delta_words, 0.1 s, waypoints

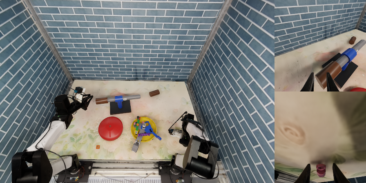R 349 879 255, 22 96 -14, 51 0 86, 38. L -304 667 488, 49 27 83, 86 -1 -51, 20. Camera 899, 1 78 63, 100 -2 0

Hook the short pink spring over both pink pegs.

R up 2 tipaway 0 close 38 L right 1 tipaway 0 open 1
